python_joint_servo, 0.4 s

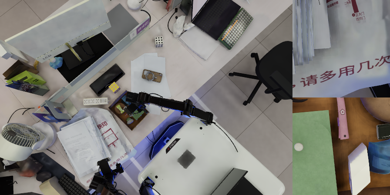R joints 30 134 128 -73 -8 -54, 418 -30 97, 5 22 -97, 100 -9 3, 32. L joints 20 76 71 -69 15 43, 270 352 177, 31 -15 -94, -43 -90 0, 87. Camera 307 0 1279, 9 -10 -99, -73 -69 0
right.servo_j([0.524, 2.343, 2.239, -1.279, -0.142, -0.936])
right.gripper.move(0.032)
left.servo_j([0.350, 1.325, 1.231, -1.199, 0.259, 0.752])
left.gripper.move(0.087)

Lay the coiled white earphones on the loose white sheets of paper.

right.servo_j([0.412, 2.291, 2.213, -1.323, -0.060, -1.242])
right.gripper.move(0.031)
left.gripper.move(0.088)
